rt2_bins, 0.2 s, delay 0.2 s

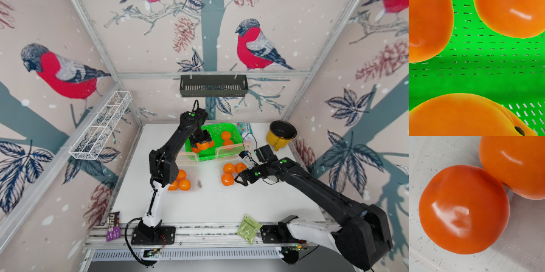R 238 -133 121, 16 52 -84, 55 -75 -36, 89. L 430 70 147, 10 -20 -97, 23 -95 22, 73. Camera -50 58 804, 64 0 -77, -1 -100 -1

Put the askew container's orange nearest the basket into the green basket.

0 128 128 127 128 129 128 9 129 118 101 140 131 118 74
